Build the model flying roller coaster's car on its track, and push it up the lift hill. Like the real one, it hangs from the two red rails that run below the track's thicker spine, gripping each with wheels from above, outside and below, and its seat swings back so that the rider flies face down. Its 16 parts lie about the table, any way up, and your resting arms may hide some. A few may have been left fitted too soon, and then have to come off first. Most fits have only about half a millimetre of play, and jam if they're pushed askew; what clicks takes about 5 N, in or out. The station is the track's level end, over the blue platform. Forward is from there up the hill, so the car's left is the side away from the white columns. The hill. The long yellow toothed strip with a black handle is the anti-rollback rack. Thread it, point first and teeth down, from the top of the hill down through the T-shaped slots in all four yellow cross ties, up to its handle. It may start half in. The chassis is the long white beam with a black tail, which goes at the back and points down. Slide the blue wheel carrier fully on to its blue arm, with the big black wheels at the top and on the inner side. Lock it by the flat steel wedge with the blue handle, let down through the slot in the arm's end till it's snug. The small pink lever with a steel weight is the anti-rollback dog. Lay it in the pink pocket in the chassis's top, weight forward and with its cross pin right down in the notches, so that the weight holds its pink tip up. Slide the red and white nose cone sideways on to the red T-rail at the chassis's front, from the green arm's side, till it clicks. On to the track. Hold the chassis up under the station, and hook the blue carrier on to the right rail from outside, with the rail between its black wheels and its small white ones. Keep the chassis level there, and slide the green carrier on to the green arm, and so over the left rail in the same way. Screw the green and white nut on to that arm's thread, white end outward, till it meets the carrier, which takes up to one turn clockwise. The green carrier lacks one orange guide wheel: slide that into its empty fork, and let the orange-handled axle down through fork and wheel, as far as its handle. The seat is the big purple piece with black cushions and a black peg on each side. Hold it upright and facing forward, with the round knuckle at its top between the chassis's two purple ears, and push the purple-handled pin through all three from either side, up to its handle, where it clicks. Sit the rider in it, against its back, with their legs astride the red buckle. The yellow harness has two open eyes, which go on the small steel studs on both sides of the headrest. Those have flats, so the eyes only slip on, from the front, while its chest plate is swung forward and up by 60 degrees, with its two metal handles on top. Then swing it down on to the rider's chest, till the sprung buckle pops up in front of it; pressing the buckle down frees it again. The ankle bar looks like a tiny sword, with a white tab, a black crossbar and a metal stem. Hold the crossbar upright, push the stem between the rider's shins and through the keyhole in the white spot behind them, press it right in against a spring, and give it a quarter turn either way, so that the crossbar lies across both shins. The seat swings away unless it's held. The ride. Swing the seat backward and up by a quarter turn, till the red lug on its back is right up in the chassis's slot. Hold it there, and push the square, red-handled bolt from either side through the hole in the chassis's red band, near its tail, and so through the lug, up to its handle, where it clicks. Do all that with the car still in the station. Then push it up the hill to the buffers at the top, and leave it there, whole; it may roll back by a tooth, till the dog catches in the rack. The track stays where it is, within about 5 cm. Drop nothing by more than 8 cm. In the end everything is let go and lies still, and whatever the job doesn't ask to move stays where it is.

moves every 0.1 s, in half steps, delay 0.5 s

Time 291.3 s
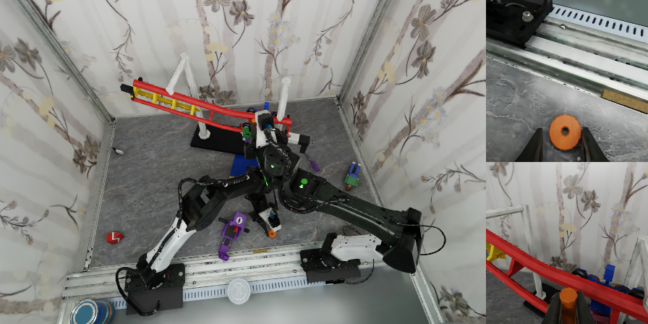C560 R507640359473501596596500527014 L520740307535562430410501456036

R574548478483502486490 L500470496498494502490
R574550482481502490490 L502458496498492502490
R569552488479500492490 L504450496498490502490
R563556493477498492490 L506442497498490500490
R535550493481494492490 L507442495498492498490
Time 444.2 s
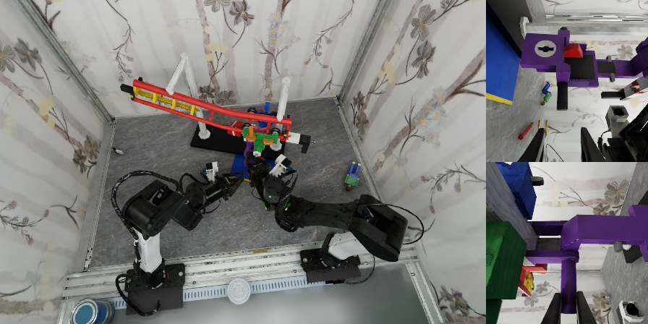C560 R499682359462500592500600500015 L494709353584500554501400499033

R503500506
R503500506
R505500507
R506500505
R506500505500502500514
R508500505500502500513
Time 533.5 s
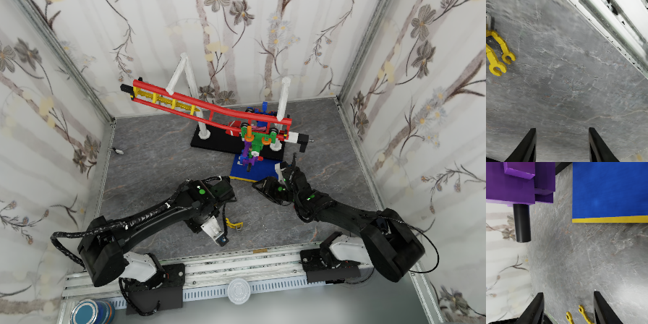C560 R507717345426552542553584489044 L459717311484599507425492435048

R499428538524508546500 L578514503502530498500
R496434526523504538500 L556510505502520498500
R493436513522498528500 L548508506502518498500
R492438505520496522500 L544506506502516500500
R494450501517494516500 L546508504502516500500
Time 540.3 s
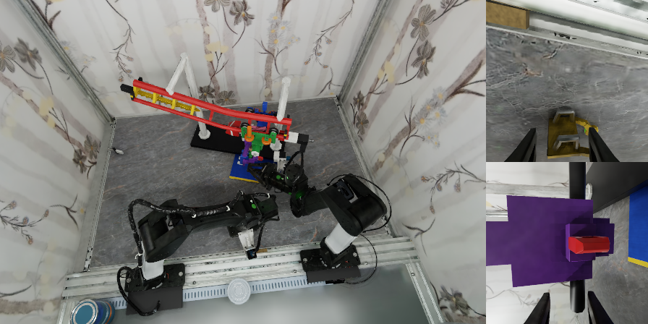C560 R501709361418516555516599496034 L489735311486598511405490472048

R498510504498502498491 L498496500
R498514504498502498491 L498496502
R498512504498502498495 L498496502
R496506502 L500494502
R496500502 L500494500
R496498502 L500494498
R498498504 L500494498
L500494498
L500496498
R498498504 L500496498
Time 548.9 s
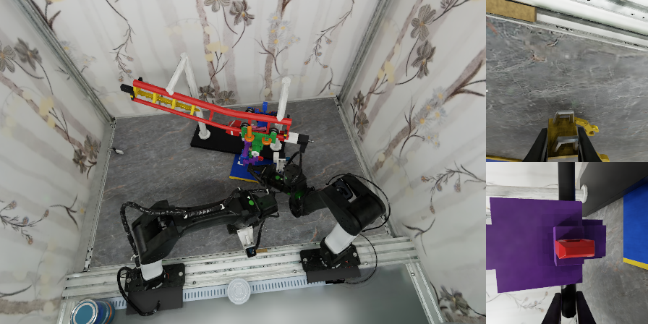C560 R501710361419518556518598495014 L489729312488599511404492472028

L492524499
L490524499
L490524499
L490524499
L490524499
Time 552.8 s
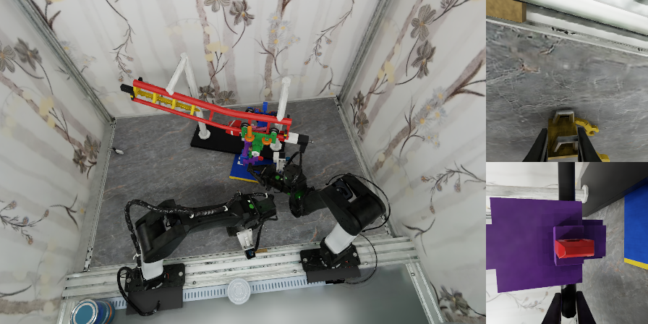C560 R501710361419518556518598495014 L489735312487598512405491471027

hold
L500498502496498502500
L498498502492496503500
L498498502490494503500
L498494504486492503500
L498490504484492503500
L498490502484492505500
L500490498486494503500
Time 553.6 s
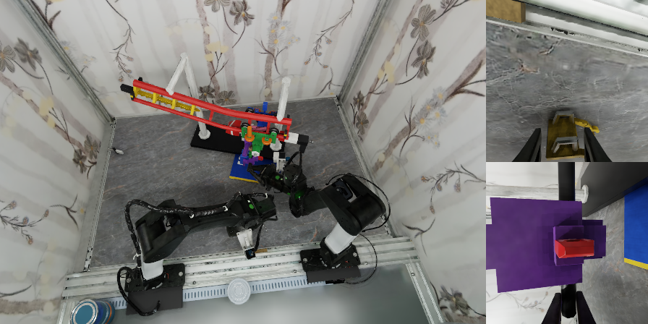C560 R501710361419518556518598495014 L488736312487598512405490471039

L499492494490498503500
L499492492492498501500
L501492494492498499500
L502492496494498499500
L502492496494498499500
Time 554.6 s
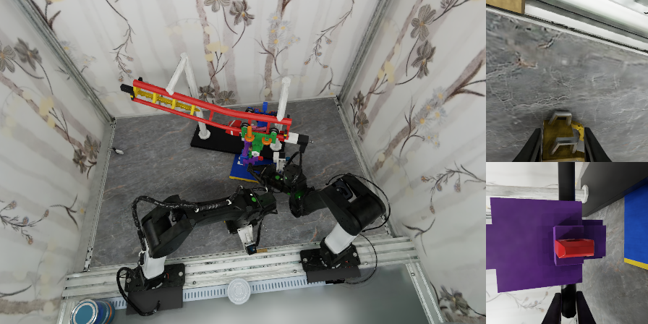C560 R501710361419518556518598495014 L488736313483598504407485467039

L500496498
L500496498
L500496498
L500496498
L502496500
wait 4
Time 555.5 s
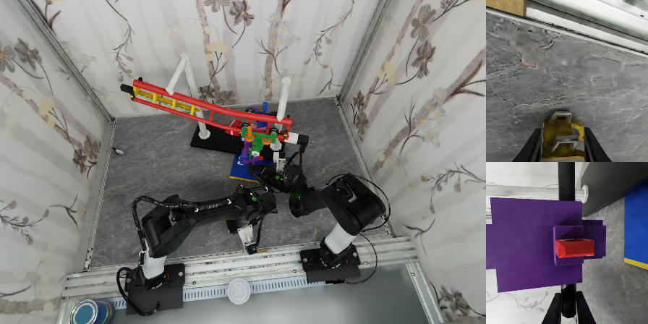C560 R501710361419518556518598495014 L488735313483599503407485467039

L500500500500502500469
L500500500500502500469
L500500500500502500479
L500500500500500500479
L500500500500500500479
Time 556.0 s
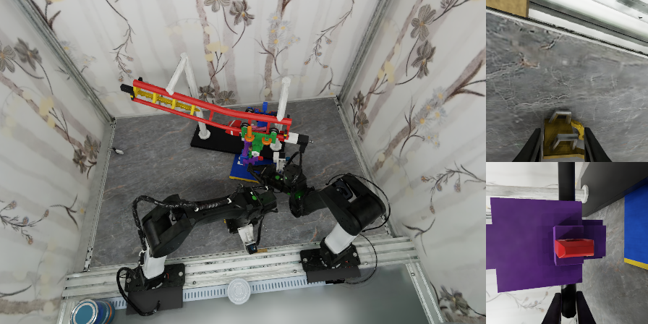C560 R501710361419518556518598495014 L488735313483599502407485466039

hold
hold
L500480500
L500460500
L500442500
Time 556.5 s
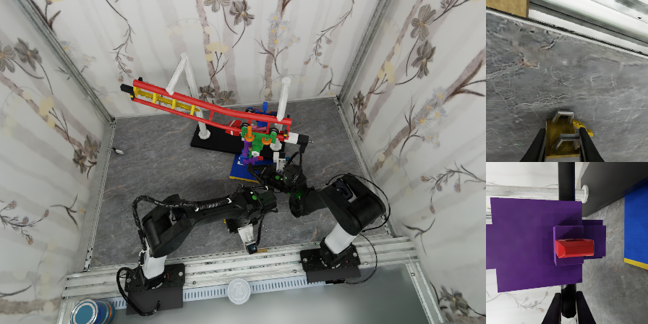C560 R501710361419518556518598495014 L488735313483599502407485466030

L498432498
L492448495
L490462495
L490474495
L494478497
L498478500503502494490
L500478500503502494490
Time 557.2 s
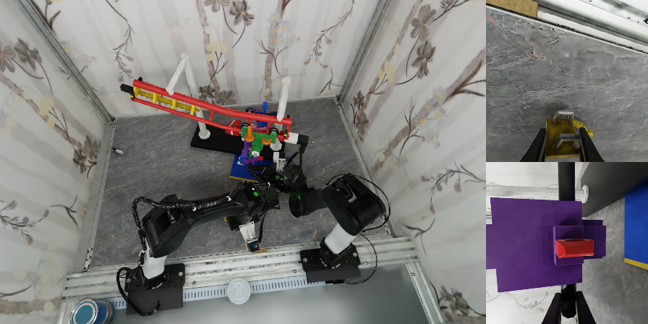C560 R501710361419518556518598495014 L489728313482598501407484466030

L500478500503502494490
L500478500505502494490
L502478500505502494490
L502478500505502494490
L502478500505502494490
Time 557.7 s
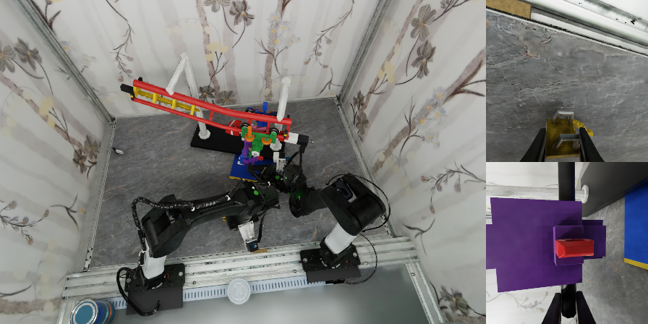C560 R501710361419518556518598495014 L488728313480598500408482466030

L502478500505502494490
L502478500505502494490
L502482500503502494490
L500488500
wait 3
L499492512505488492490
L498484522510476483490
L499476532514464475490
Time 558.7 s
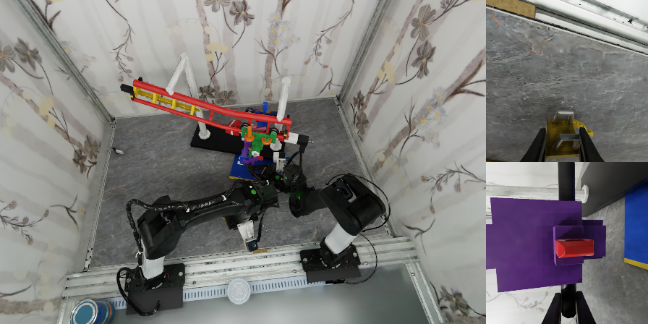C560 R501710361419518556518598495014 L488725313483599502407485466030

L501476536517456471490
L507482537517454469490
L509488537515452467490
L509488537513452465490
L511484539513452463490
L512484541513452461490
L514484541511452461490
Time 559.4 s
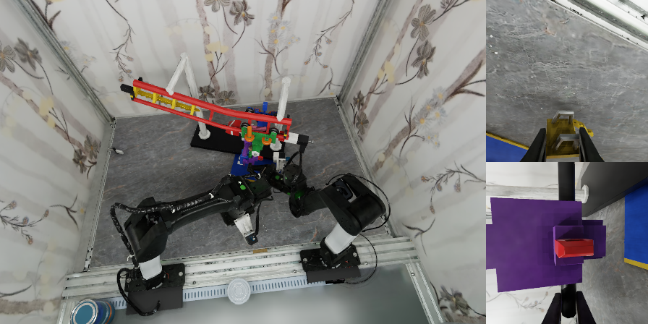C560 R501710361419518556518598495014 L487719317495600507413499450030

L514484541512452459490
L516484542510454459490
L516482542510454457490
L518480544510454455490
L518480544510454453490
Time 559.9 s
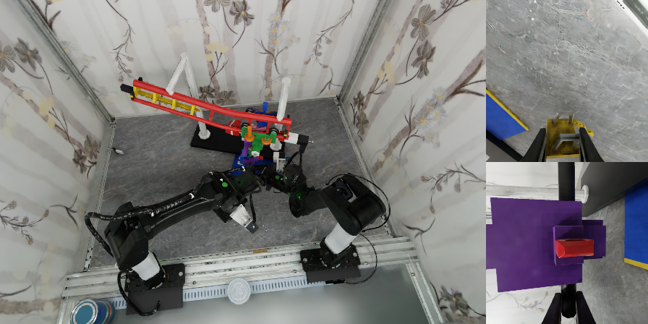C560 R501710361419518556518598495014 L485715323509598515432517429030

L518478546508456453490
L520476546508456451490
L520474548509456449490
L520474546507458448490
L520472548507458446490
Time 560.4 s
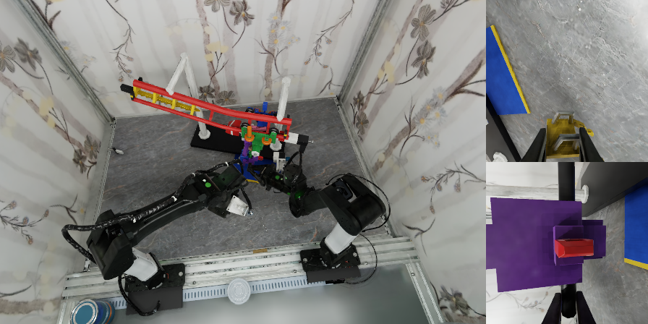C560 R501710361419518556518598495014 L483712328522595523455531416030

L520470550505458446490
L520470548505460446490
L520468546505462446490
L520468544506466450490
L519468540506470454490
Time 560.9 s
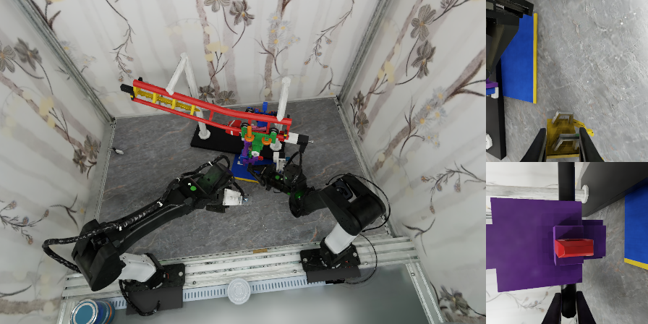C560 R501710361419518556518598495014 L482709333536587533487540409030

L519468540508474459490
L517470538508476459490
L515470537507476461490
L515472533507480464490
L515472529508486473490
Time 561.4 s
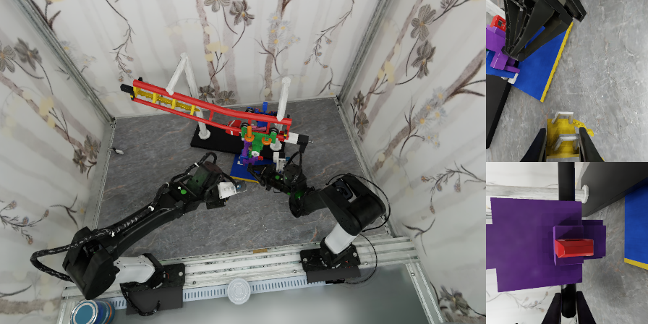C560 R501710361419518556518598495014 L481707338546578542517538409030

L518476526508492479490
L516480521510494483490
L514482519509496485490
L512484519509496487490
L513484517509496487490
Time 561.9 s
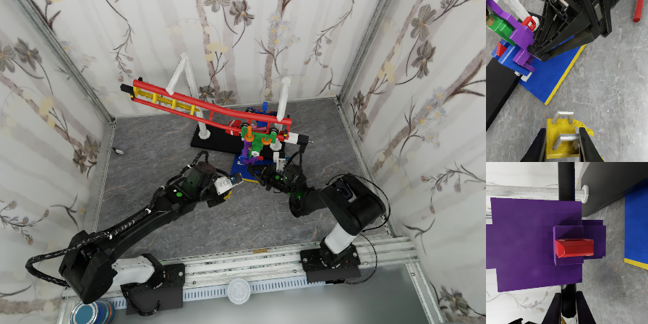C560 R501710361419518556518598495014 L481705342552571548536533413030

L511484517509496489490
L511484517509496489490
L511484517509496489490
L511484517509496489490
L511484517509498489490
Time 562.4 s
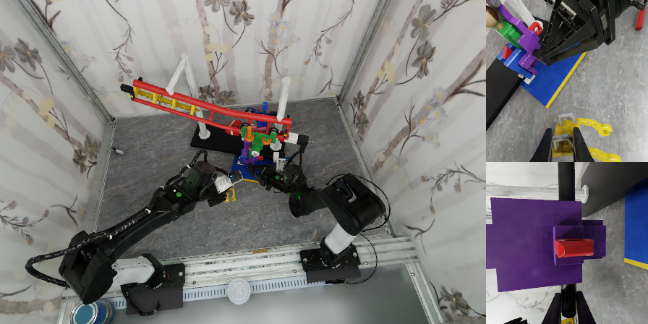C560 R501710361419518556518598495014 L482704342553570549537532413019

L511484517509498489490
L513484517509498489490
L513484517509498489490
L511484517509496489490
L513484517509498489490
L511484517509498489490
L511484517509498489490
L511484517509496489490
L511484517509496489490
L513484517509496489490
L511484517511496489490
L511484517511498489490
L513484517511498489490
L513484517511498489490
L512484519511498489490
L503508508500492500507
L494530497491488509500
L487550489482482519500
L481560484476480524500
L481560484473478528500
L479552486475476528500
L479546486477476528500
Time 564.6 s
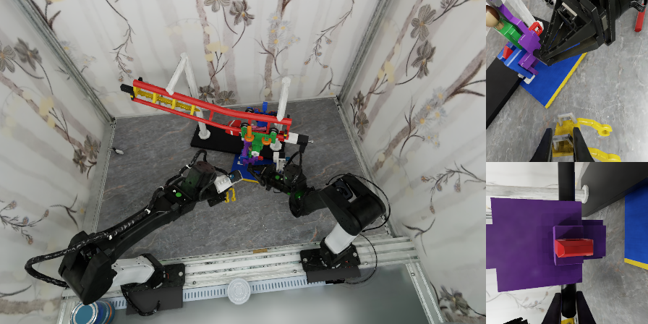C560 R501710361419518556518598495014 L481705342552570548538531413019

L477546484475476530500
L475546484475476530500
L476544482475476532500
L474540480475476532500
L476536478475478532500
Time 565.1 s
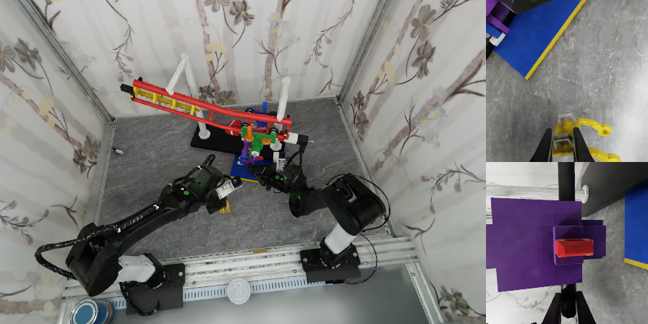C560 R501710361419518556518598495014 L476717335533587536542521412019

L481526488484482523500
L483524488484484523500
L483522488486486521500
L487522491486486521500
L491520493490490517500
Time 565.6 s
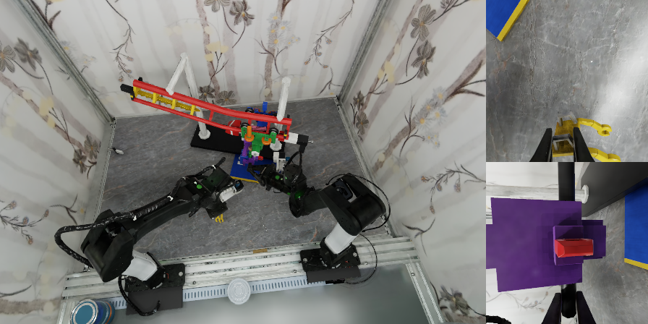C560 R501710361419518556518598495014 L471724330511597521548513413019

L491518493492490517500
L492516495493490515500
L492516495492490517500
L491518493490490517500
L490518495492492517500
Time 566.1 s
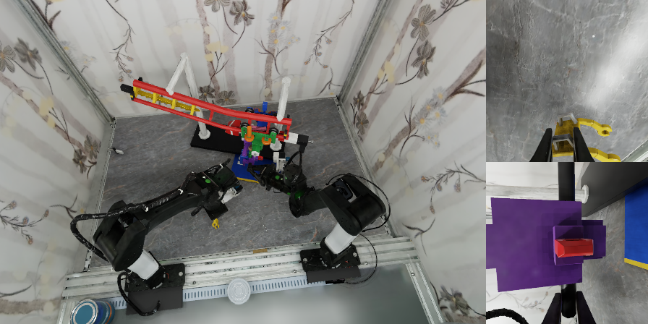C560 R501710361419518556518598495014 L468727326498600509553508416019

L494516497495494514500
L498512502499496510500
L502510504501498506500
L503510506503498506500
L503512506504498504500
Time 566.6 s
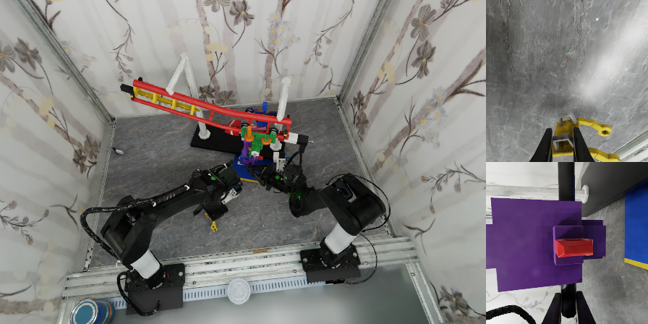C560 R501710361419518556518598495014 L466728324491600502556507418019

L503512508504498504500
L503512508504498504500
L503512508504498504500
L503512508504498504500
L503512508504498504500
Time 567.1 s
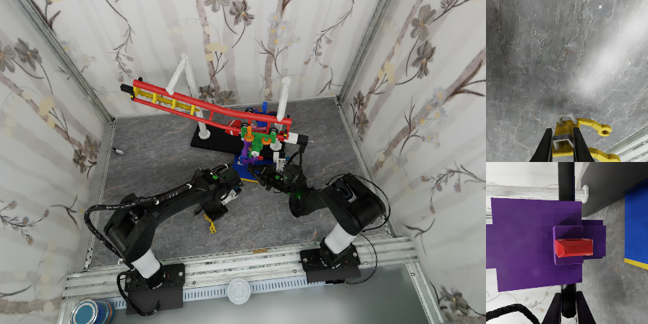C560 R501710361419518556518598495014 L465728323489599500557506418019

L503512508504498504500
L503510508
L505506508
L505502508
L505500507
L504500504
L504500504
L504500504
L504500504
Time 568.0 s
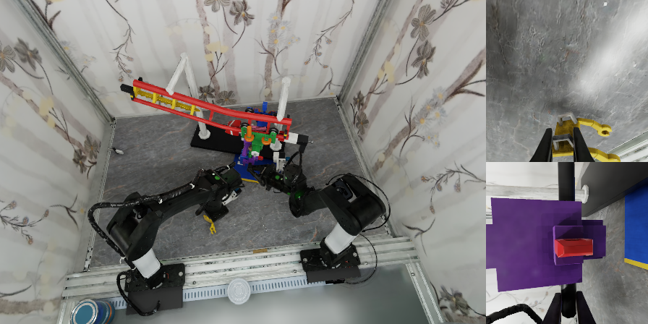C560 R501710361419518556518598495014 L465729324486599500558508419019

L504500504
L504500504
L504500502
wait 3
L502506502
L502510502
L500514502
L500516500
L498520498500500504500
L494522495
L493524493
L493524493
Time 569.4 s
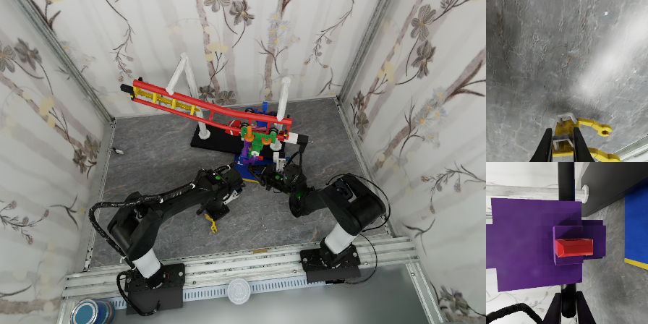C560 R501710361419518556518598495014 L466730325487599502558509419019

L491520491
L489516491
L489514489
L487512489
L487512489
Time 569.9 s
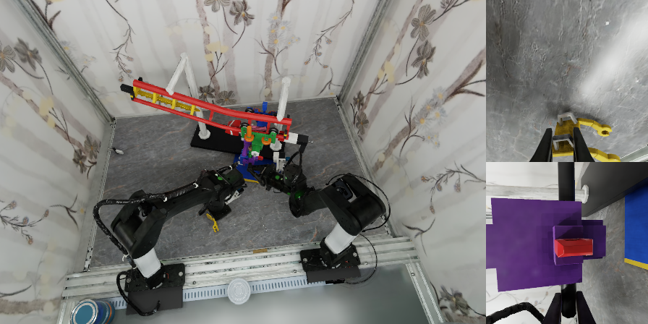C560 R501710361419518556518598495014 L467732326487599503558510419019

L487512489
L487512489
L487512489
L487512489
L487512489
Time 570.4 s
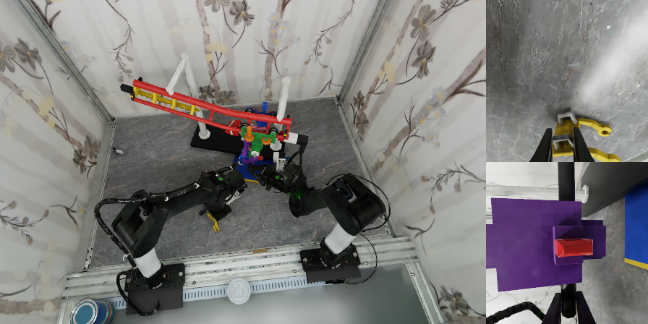C560 R501710361419518556518598495014 L468733326487599503558510419019

L489510489
L493506493
L500500500500500500500
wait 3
L500500500500500500516
L500500500500500500516
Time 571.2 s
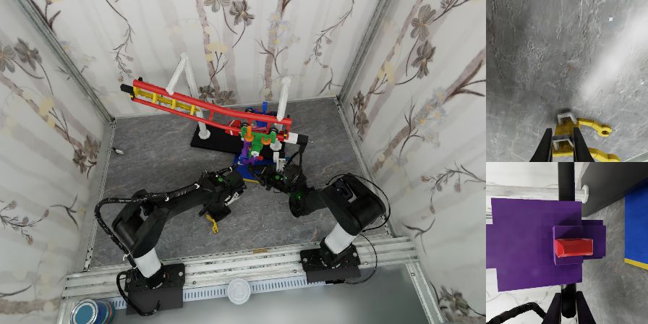C560 R501710361419518556518598495014 L467734325486599502558510419019

L500500500500500500510
hold
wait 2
L502484500500500500510
L504468498500500500510
L504456498500504498506
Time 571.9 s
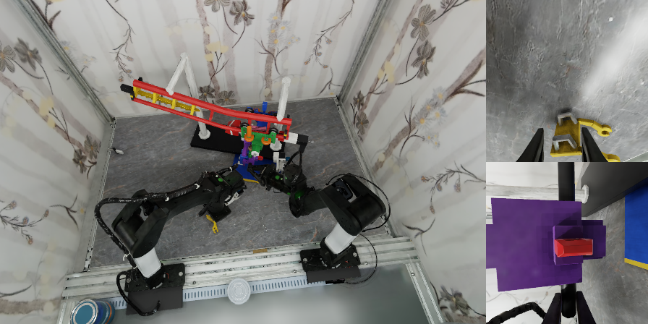C560 R501710361419518556518598495014 L467734325486599502558510419034

L508448501500508496500
L502454500499524490500
L498460498499538486500
L494466497498550482500
L492476495496554480500
L492484497494558477500
L496486498494560475500
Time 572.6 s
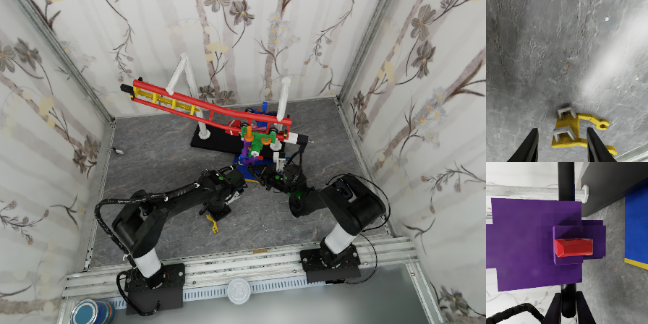C560 R501710361419518556518598495014 L467731325486599502557510418044

L502484498496562474500
L504482500496562472500
L504482498496562472500
L504484498496562472500
L504484496496562472500
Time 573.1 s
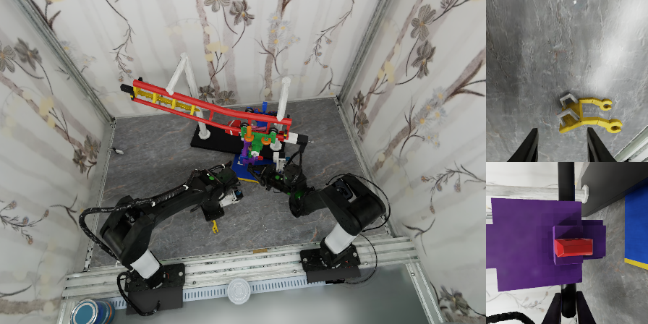C560 R501710361419518556518598495014 L464728324494600501530503405044

L506482497497564470500
L507482495497564470500
L507480495497564470500
L505480490497564470500
L505480490497564470500
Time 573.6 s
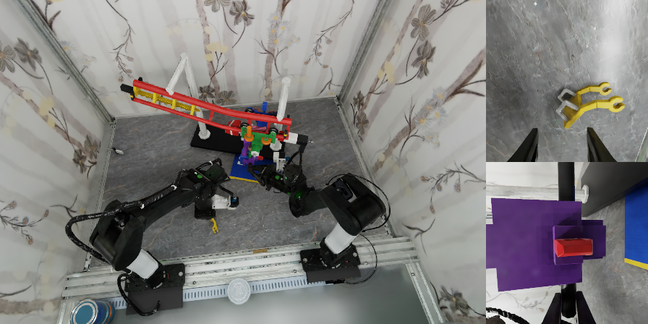C560 R501710361419518556518598495014 L462727324505600497497497400044

L507482491498548474500
L509482489498532480500
L509484487495518486500
L509484489495510488500
L507484489495506490500
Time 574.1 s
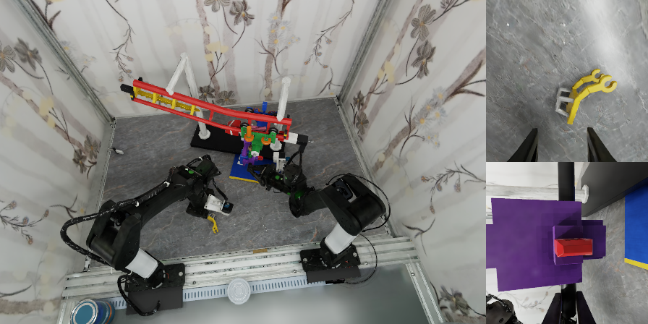C560 R501710361419518556518598495014 L460727325515598491463497407044

L507486491497504490500
L507486493497504490500
L507486493497502490500
L507486493497502490500
L507486493497502490500
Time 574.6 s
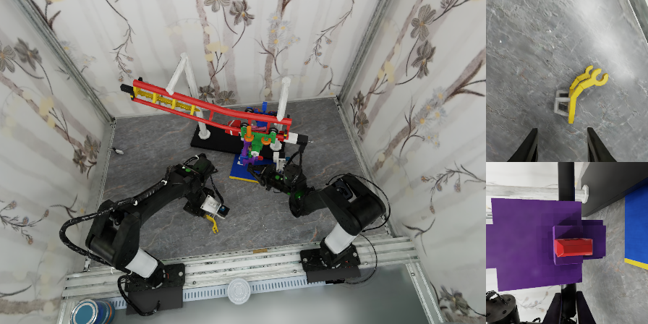C560 R501710361419518556518598495014 L461726324518598489452499412044

L507486493497502490500
L507486493497502490500
L507486493497502490500
L505486492497502492500
L503488494499502494500
L502490496
L502494498
L500494498
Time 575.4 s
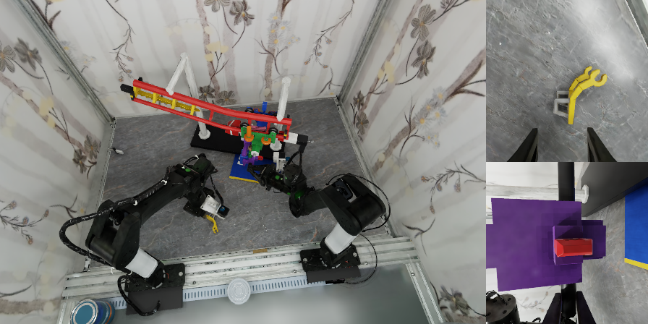C560 R501710361419518556518598495014 L461726324520597488451499413044

L500494500
L500494500
L500494500
L500496500
L500494500
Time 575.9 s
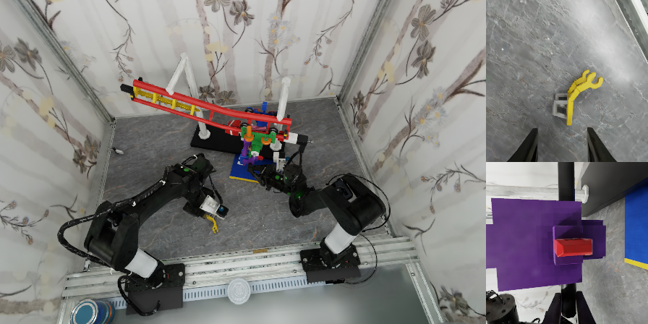C560 R501710361419518556518598495014 L461725323522597487450500413044

L500496500
L500496500
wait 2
L504510500500504498500
L506522501498510498500
L506524501498510498500
L508532501498510498500
L508536499498508500500
L508534499498506500500
L508532501
L510530501
L508528499
L508530497
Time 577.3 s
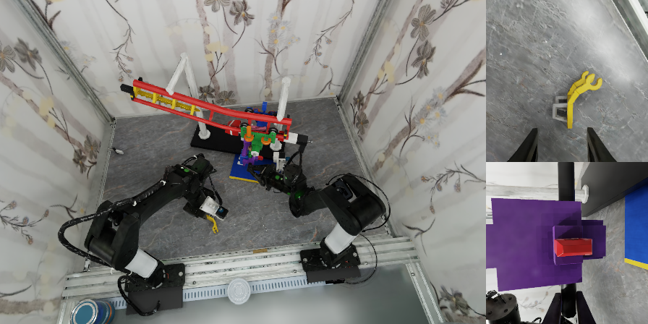C560 R501710361419518556518598495014 L462726323523596487447501415044

L508532497
L510530497
L510524499
L510520499
L508516497
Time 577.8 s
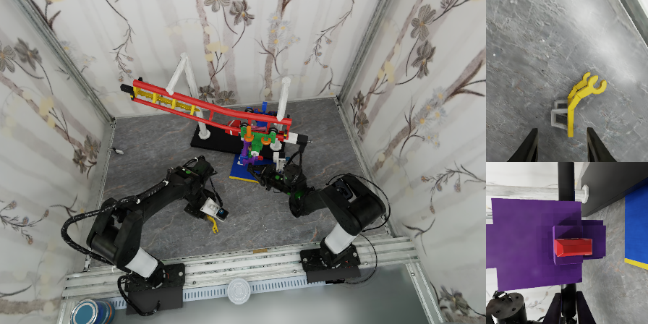C560 R501710361419518556518598495014 L462730323523596486446501416044

L506516497
L507516495
L507516495
L507516495
L507516495
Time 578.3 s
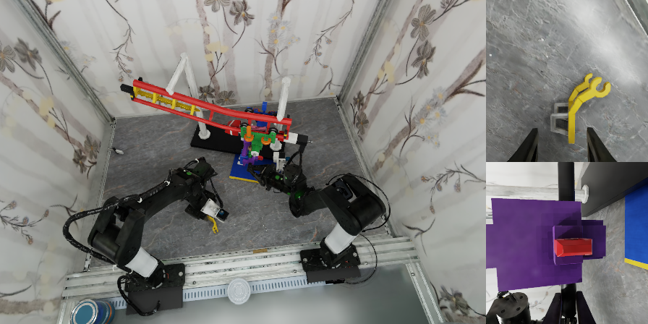C560 R501710361419518556518598495014 L462731323523596487446502416044

L507516495
L504514496
L502510498
L502504500
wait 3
L502502498498498500487
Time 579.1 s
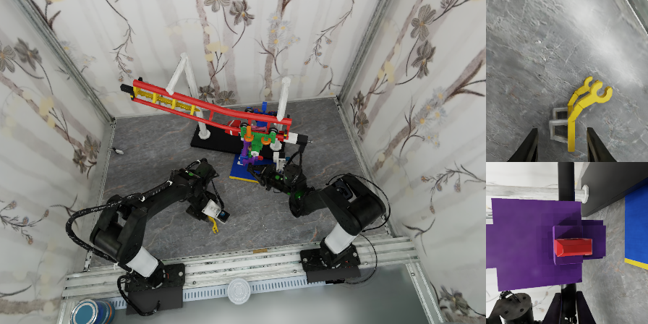C560 R501710361419518556518598495014 L463733323522596485445500417044

L502506498498498500487
L502506498500498500492
L502504498
hold
hold
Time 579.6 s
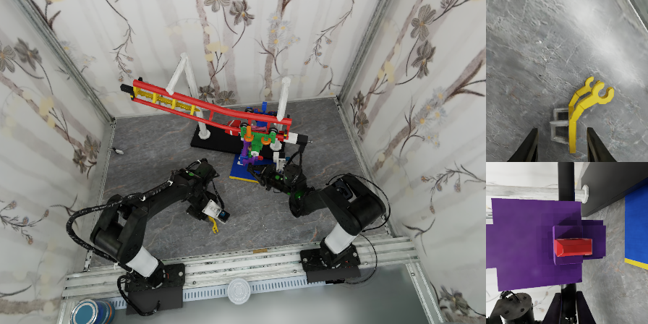C560 R501710361419518556518598495014 L463733323523596486445501417039

hold
L500498502500500502478
L500498502500500502478
L500498500500500502487
L500498502500500500487
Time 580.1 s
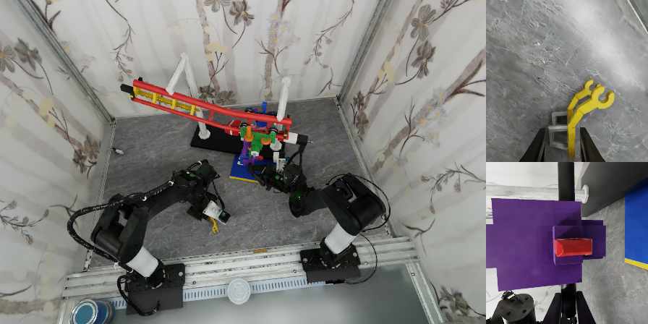C560 R501710361419518556518598495014 L463734322523596485445500416031

L498498502500500500487
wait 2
L498480502
L498464502
L498446502
L501432506
L502442504
L498458500
L496474498
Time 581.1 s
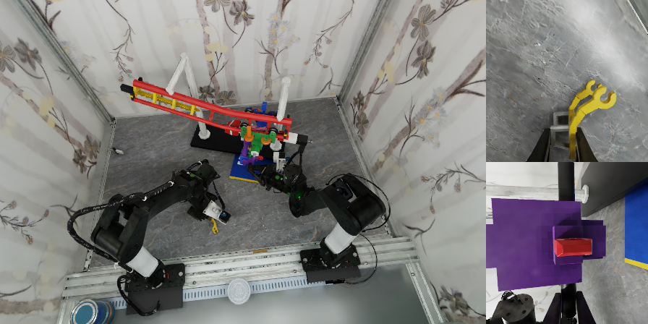C560 R501710361419518556518598495014 L463734322522596484445499416023

L498480500
L500480504
L502480504
L501480506
L501480506
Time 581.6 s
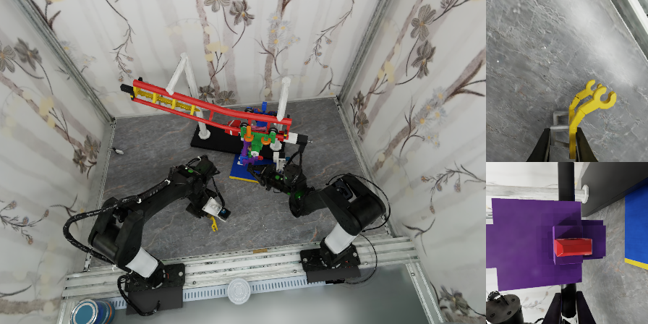C560 R501710361419518556518598495014 L464728322522596485445499416023

L501480506
L501480506
L501480506
L501480506
L502484504
L502492502
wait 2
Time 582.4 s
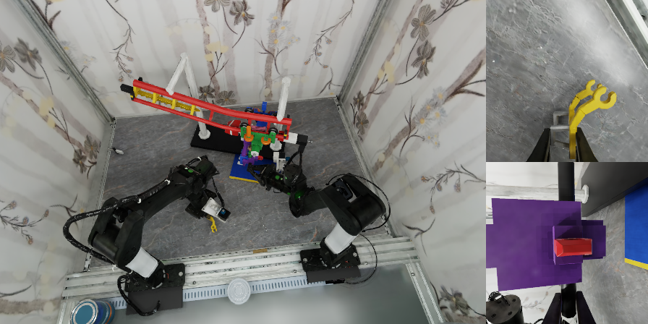C560 R501710361419518556518598495014 L463727322522596484445498416023

hold
R496500502500500504490 L504488518513496491490
R494500501501500508490 L509476533526490482490
R490500503501500512490 L516466548536484473490
R488500503503500514490 L515468554541480469490
